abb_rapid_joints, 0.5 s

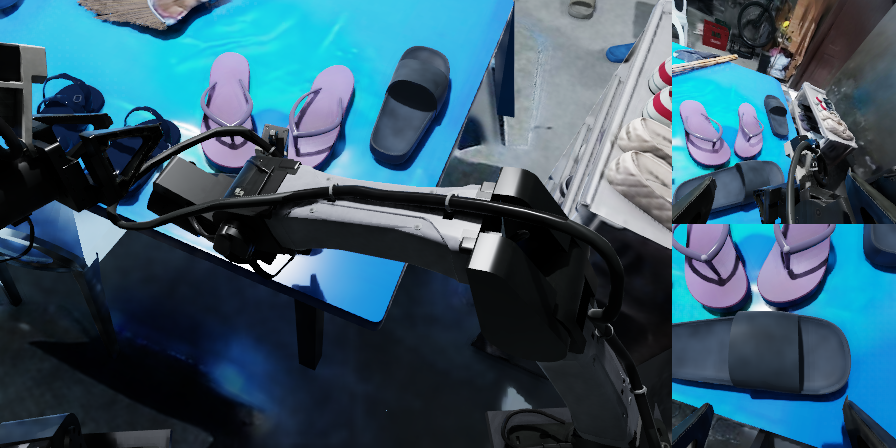R joints 63 128 106 -53 36 72, 311 83 95, 62 -7 -78, -22 -97 -8, 92. L joints 6 50 41 -8 49 -13, 289 210 298, 70 -69 -19, -57 -70 44, 92. Camera -76 36 729, 50 -6 -86, -6 -100 4
T_ROB_R: MoveAbsJ [63.2,128.4,105.9,-52.5,36.5,72.1], vmax, fine, tool0;
T_ROB_R: g_MoveTo 91.8;
T_ROB_L: MoveAbsJ [5.7,49.9,41.2,-8.5,49.5,-13.5], vmax, fine, tool0;
T_ROB_L: g_MoveTo 91.8;

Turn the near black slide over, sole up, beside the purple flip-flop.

T_ROB_R: MoveAbsJ [63.3,129.4,108.3,-52.1,38.1,73.0], vmax, fine, tool0;
T_ROB_L: MoveAbsJ [5.3,49.3,41.1,-7.6,50.7,-14.2], vmax, fine, tool0;
